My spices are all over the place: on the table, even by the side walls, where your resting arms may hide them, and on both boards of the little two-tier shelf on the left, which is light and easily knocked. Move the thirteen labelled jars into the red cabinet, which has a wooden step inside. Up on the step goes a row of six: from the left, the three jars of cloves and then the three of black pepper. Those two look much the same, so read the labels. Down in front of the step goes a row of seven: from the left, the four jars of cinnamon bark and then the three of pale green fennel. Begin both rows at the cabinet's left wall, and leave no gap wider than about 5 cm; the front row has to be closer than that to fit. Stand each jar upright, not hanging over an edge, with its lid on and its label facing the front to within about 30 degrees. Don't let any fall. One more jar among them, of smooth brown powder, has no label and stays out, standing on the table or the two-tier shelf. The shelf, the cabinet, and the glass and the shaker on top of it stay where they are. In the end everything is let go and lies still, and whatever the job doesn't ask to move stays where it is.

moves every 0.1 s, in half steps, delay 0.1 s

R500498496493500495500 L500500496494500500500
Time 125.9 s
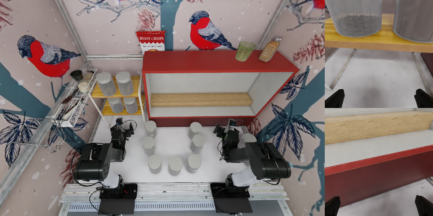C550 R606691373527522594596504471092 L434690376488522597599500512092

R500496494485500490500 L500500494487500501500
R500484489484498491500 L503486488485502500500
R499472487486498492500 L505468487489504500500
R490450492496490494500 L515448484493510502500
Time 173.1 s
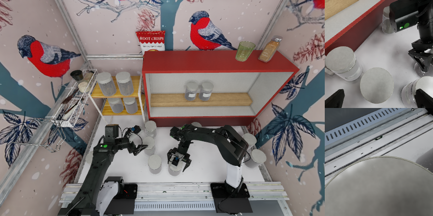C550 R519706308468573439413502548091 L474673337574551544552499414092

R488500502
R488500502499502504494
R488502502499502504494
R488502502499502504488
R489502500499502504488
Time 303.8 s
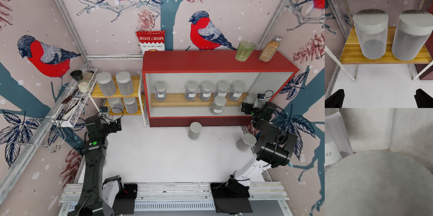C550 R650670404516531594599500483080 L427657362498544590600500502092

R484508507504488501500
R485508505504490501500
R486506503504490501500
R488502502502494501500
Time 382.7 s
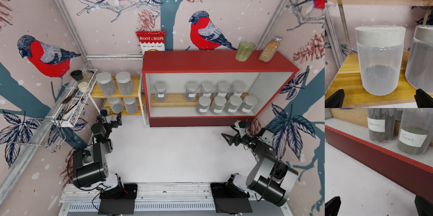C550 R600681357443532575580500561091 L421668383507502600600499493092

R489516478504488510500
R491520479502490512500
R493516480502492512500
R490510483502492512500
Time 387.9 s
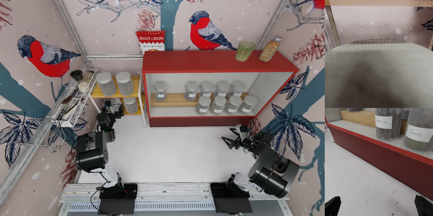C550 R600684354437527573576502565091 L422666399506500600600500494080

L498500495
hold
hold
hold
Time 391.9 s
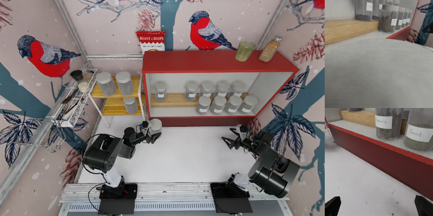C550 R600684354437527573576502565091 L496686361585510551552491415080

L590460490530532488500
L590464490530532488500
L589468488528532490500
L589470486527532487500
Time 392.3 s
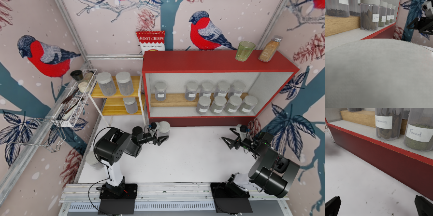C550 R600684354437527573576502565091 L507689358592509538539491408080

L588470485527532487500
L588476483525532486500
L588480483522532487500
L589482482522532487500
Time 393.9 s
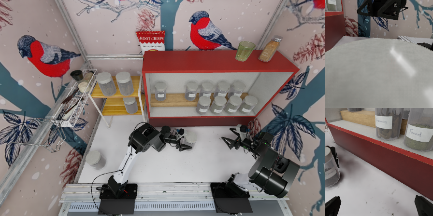C550 R600684354437527573576502565091 L549705347599507487488490401080

L520482497519506486500
L514482501519504486500
L512488503519502486500
L511492504517502485500
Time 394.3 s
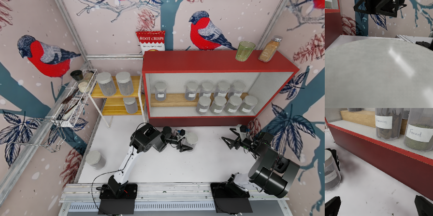C550 R600684354437527573576502565091 L550706347599507485486490402080

L509498506517500485500
L509496506516500487500
L509496504513500490500
L509496504510500491500
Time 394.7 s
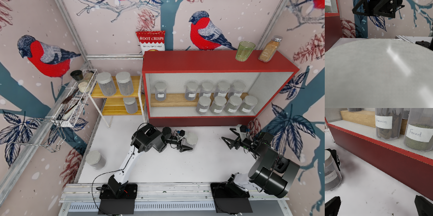C550 R600684354437527573576502565091 L550707347599504485485494401080

L509496504510500491500
L509496504510500491500
L510496502509500493500
L508494501507500494500
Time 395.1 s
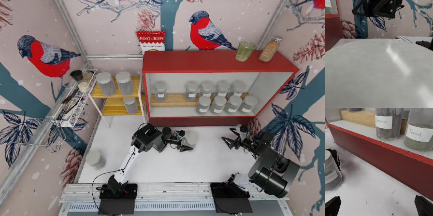C550 R600684354437527573576502565091 L551707347599503484485495401080

L506494502506500496500
L503494503506498496500
L504494501
L502494501
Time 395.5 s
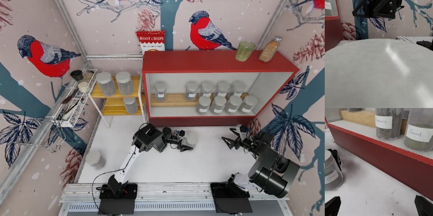C550 R600684354437527573576502565091 L551707347599502484485497401080

L503494499
L503494499
L502494501
L500494500
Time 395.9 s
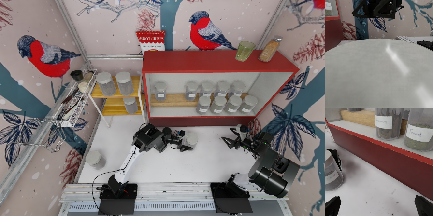C550 R600684354437527573576502565091 L551707347599502485485498401080

L500494500
L500494500
L500496500
L500496500
hold
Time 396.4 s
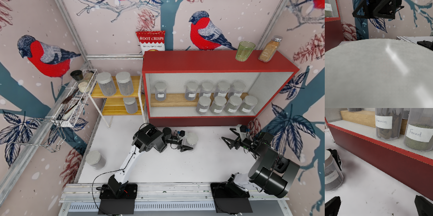C550 R600684354437527573576502565091 L551706347599502485485498401080

hold
hold
L500498500500502500514
L500498500500502500513
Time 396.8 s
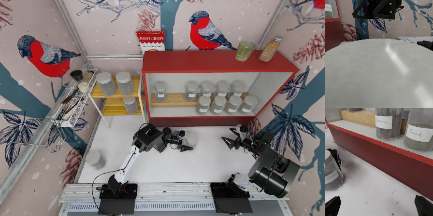C550 R600684354437527573576502565091 L551706347599502485485499401083

L500498500500500500509
hold
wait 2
R478506496495490496500 L479486498500502500500
R456512491490480494500 L460472499503504497500
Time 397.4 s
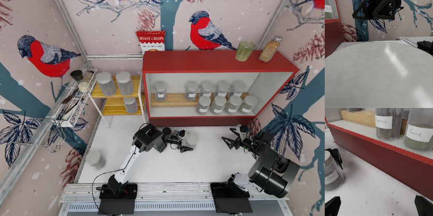C550 R600685354437527573576502565091 L551706347599501485485499401091

R435510491487468490500 L444474499
R423502493487460489500 L440470504506504496500
R419496492489458489500 L438476505506504496500
R419496487489456489500 L435484500503506497500
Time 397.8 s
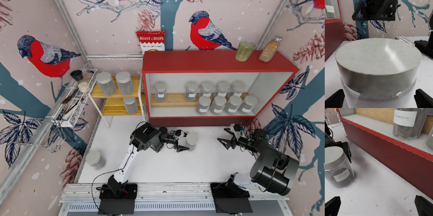C550 R589685353426533558562503578091 L543705348599501485485499401091

R419498483489454489500 L432486499502504501500
R420496483490454487500 L428484497
R422496480492454488500 L434466487499502502500
R425494479492452488500 L439456476499502502500
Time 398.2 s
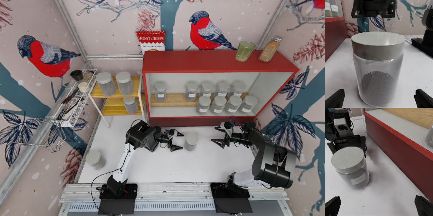C550 R578685352417538540544503590091 L534706349599502485485497401091

R428494480492454488500 L448444464
R430494481492454488500 L452442459
R429494478494454487500 L453444460497502501500
R433494478494454487500 L454450458495502502500
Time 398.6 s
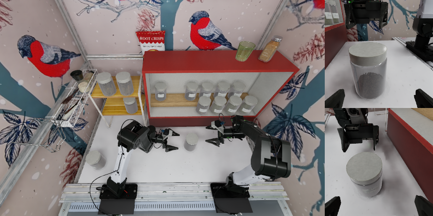C550 R564684351412544515518502598091 L525696344599502485485499401091

R456496480495468491500 L466468471492502503500
R460498482495470491500 L470472473492502503500
R462500483495472491500 L472480474490502504500
R457498485495470491500 L469480469488502504500
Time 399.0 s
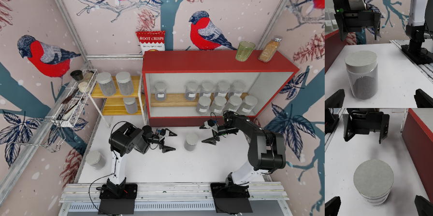C550 R558684350412548502503502600091 L521690340599502485485499401091

R462500487496474494500 L475476475493502502500
R473502487497480497500 L480478481493502502500
R480504490497484497500 L484482485493500502500
R482502491497486497500 L484484487493500502500
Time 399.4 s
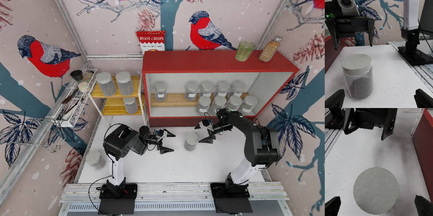C550 R552685350414550491490501600091 L518685337599501485485500401091

R481500493499486497500 L485488488493500502500
R481500493499488497500 L485488488493500502500
R481502493497488497500 L485486488493502502500
R486500492496490499500 L487490489493502502500
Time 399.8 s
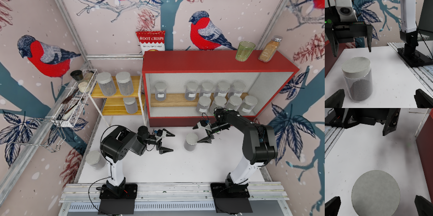C550 R550685350415550487485500599091 L517683336599501485485502401091

R490498494496492499500 L488496491493500502500
R495498491496494499500 L490502492492500503500
R495496491496496499500 L491502494492500503500
R495496491494496498500 L491500496493500502500
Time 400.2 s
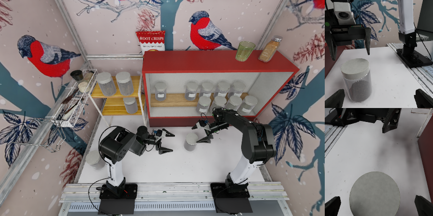C550 R549686350415551486484499599091 L517682335599501485485502401091

R495496491494496498500 L493500495493500502500
R497496492 L493502495493500502500
R498498493 L495498496
R500500496
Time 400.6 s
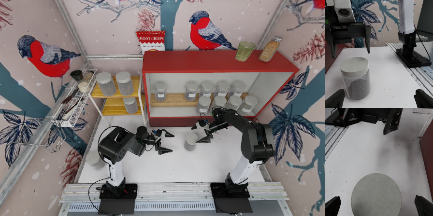C550 R549685349415551484482501598091 L516683335599501485485499401091

hold
hold
hold
hold
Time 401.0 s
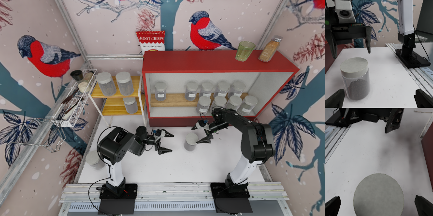C550 R549685349416551483482502598091 L516682335599501485485498401091

R494522504
R490546504504502501500
R488554504
R489552500499504502500
R491538505
R491530505
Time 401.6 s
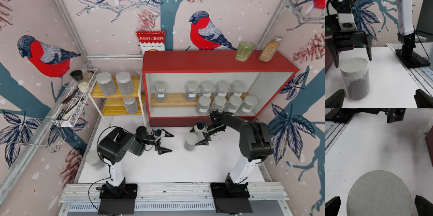C550 R547692349416551483481502598091 L516682335599501485485498401091

R493528502
R491528501
R492528499
R492528499
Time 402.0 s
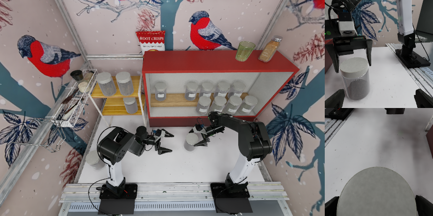C550 R546696349416552484482501598091 L516682335599501485485498401091

R494526500
R494526500
R494526500
R493528497
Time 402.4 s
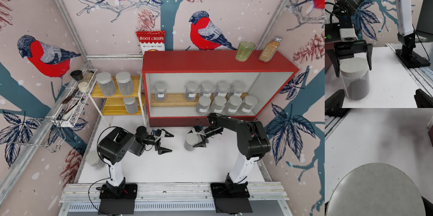C550 R546700349416552484482501598091 L516682335599501485485498401091

R493528497499502504500
R493526497
R493526495
R493524491496502505500
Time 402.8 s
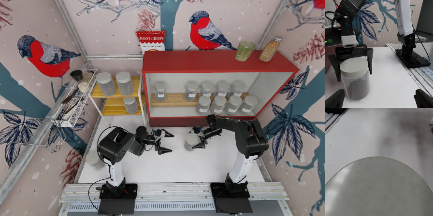C550 R545704349416552483481501598091 L516682335599501485485498401091

R494514498499502504500
R495502507
R497496507
R497496507
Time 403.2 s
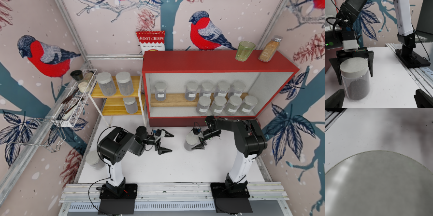C550 R545706348416552483481502598091 L516682335599501485485498401091

R498496506500502504494
R499498504500502504494
R499496504500502504488
R497496503500502504488
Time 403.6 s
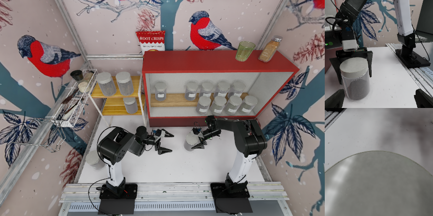C550 R545706348416552483481502598082 L516682335599501485485498401091

R499496504500502504488
R499496504500502504488
R499496504500502504494
R497498501501502503494
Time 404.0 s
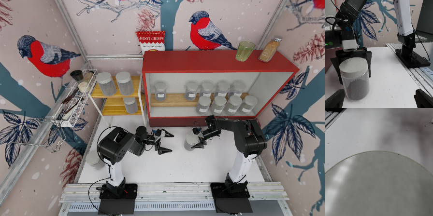C550 R544705349416551483481501598080 L516682335599501485485498401091

R498482499499502504494
R497468497497502503504
R500456494
R504444495499500497500
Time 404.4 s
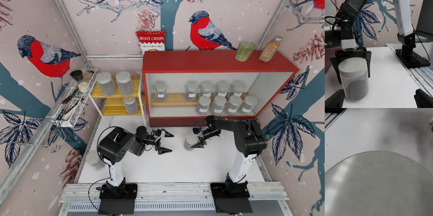C550 R544705349415551484482502598080 L516682335599501485485498401091

R503448499
R503458499
R503474497
R504482495
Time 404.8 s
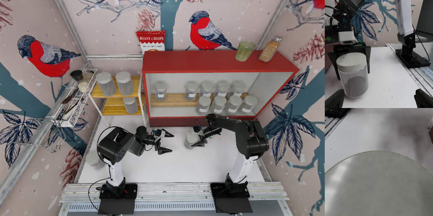C550 R544701349415550483482502598080 L516682335599501485485498401091

R503482497
R503482499
R502482501
R502488501
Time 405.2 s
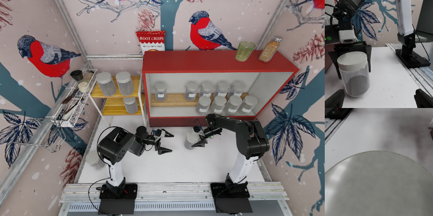C550 R544699348415550483482503598080 L516682335599501485485498401091

R502496501
hold
R502504501
R502504501
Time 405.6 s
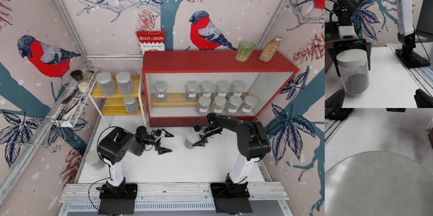C550 R544698348415551483482502598080 L516682335599501485485498401091

hold
hold
hold
hold
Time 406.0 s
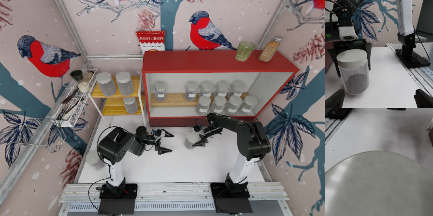C550 R544698348416551483482502598080 L516682335599501485485498401091

R492480520498516499500
R486458540496534500500
R483438558500546500500
R481430564502552501500
R479434569500556500500
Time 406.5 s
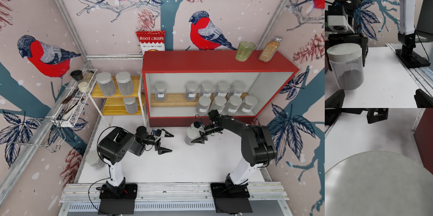C550 R543689354415552499499501600080 L516682335599501485485498401091

R479438574497560501500
R481440576499562504500
R482436577502564505500
R484430578508564507500
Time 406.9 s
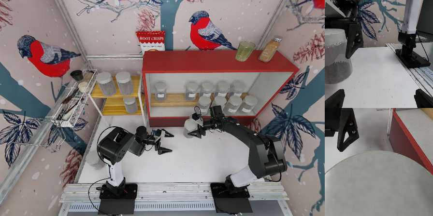C550 R541681362418554518522501597080 L516682335599501485485498401091

R486422578513566510500
R487416581513566510500
R489412582513566510500
R489416586512566509500
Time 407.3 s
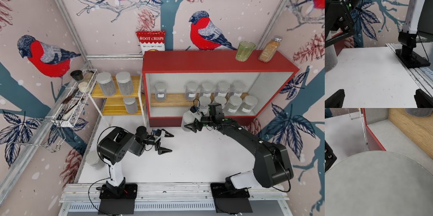C550 R538672370428554543551500586080 L516682335599501485485498401091

R488412590515568510500
R489418588515568510500
R492434585512568509500
R495446584510568508500
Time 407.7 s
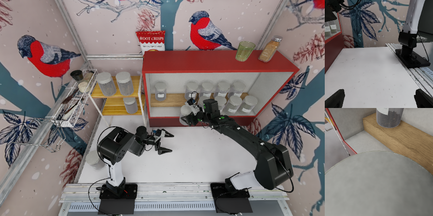C550 R535663378442553562573499569080 L516682335599501485485498401091

R498454581508568507500
R498458575508568507500
R500456571508568507500
R500456571510566508500
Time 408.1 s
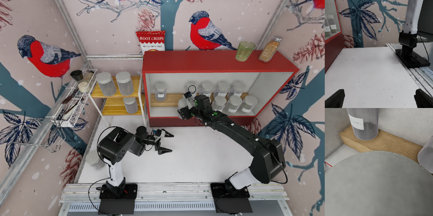C550 R532659385459554573587498550080 L516682335599501485485498401091

R502458570510566506500
R501464569510564506500
R498466566509564504500
R488466568511554504500
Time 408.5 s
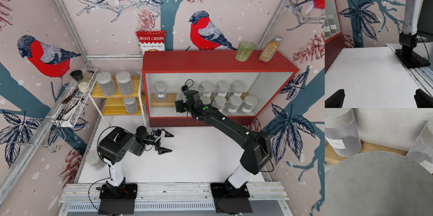C550 R530654394480554582597497526080 L516682335599501485485498401091

R480466572513546505500
R490476580511536504500
R502484587511530504500
R507496591509520504500
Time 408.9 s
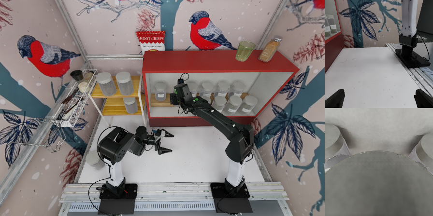C550 R525650405494552585600497509080 L516682335599501485485498401091

R507500595509514504500
R509504602511512504500
R501506600511508504500
R495504571511504504500
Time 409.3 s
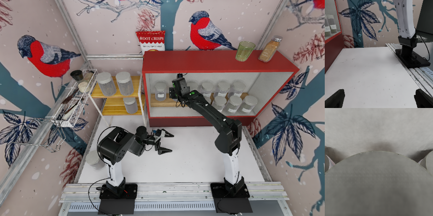C550 R526650417498551586600498503080 L516682335599501485485498401091

R491510561511504504500
R490512556511504504500
R491504555515504506500
R493516538509502504500
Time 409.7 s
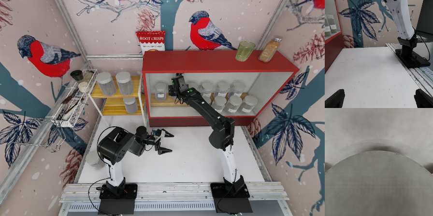C550 R525653424498551586600499503080 L516682335599501485485498401091

R495520524506500502500
R491520518506498502500
R490524515504498501500
R490522515
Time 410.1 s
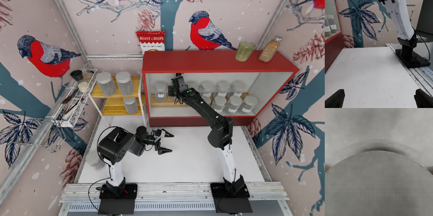C550 R525656425497553585600498505080 L516682335599501485485498401091

R488510515507500503500
R488510515507500503500
R488504515507500505500
R491504516507500503500
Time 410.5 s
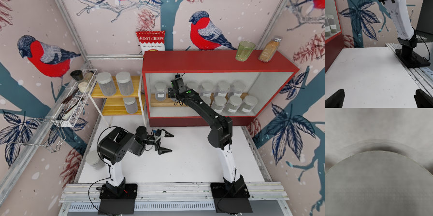C550 R524660424496556583600497506080 L516682335599501485485498401091

R493504517507502503500
R495502517509502504500
R495502517509502504500
R495502517509502504500
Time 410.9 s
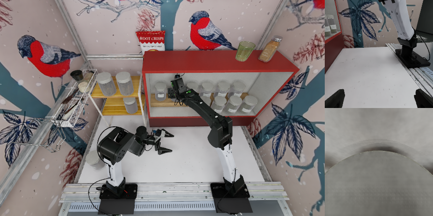C550 R524660424495556583600498507080 L516682335599501485485498401091

R495500517509504504500
R494500515509502504500
R497500514507502503500
R499498513506502502500
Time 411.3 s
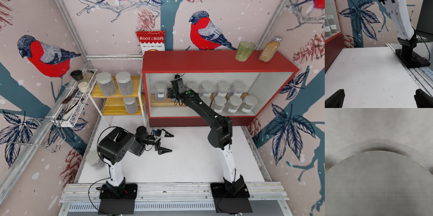C550 R523660425495554584600499507080 L516682335599501485485498401091

R500498506
R500498504
R499498504
R500500504
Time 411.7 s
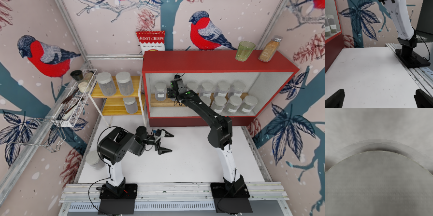C550 R523660425495553584600499507080 L516682335599501485485498401091

hold
hold
hold
hold
